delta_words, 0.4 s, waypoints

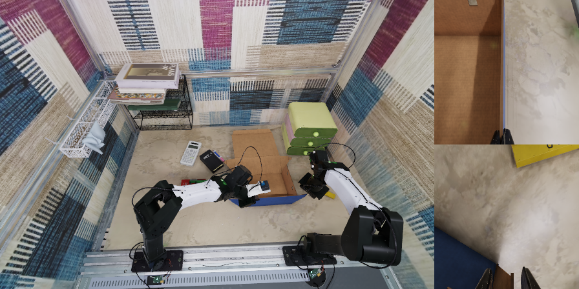R 388 797 357, 8 99 11, 64 3 -77, 28. L 153 791 326, 71 71 3, 6 -2 -100, 2. Camera 883, -2 78 63, 100 3 0

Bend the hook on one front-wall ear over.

R right 3 down 1 near 3 tipnear 1 tipright 1 open 1 L right 0 tipaway 0 close 2
